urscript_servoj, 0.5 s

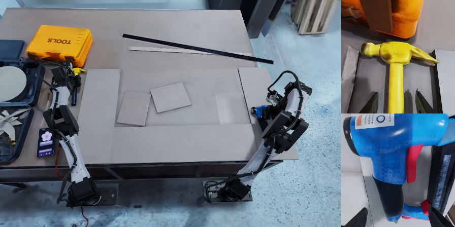R joints -37 131 116 -79 1 -39, 342 -568 80, -5 4 -100, 5 -100 -4, 77. L joints 20 160 138 -19 11 10, 666 522 24, 76 8 -65, 10 -100 -1, 47. Camera -88 -24 985, 46 -3 -89, -3 -100 1
servoj([-0.6401, 2.2848, 2.0211, -1.3794, 0.0144, -0.6882]) # right
rq_move(40) # right
servoj([0.3533, 2.7891, 2.4013, -0.3371, 0.1919, 0.1723]) # left
rq_move(124) # left

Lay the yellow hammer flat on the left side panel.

servoj([-0.6389, 2.2513, 2.0852, -1.4364, 0.0186, -0.6885]) # right
rq_move(38) # right
servoj([0.3586, 2.7830, 2.3623, -0.3219, 0.1980, 0.1602]) # left
rq_move(127) # left
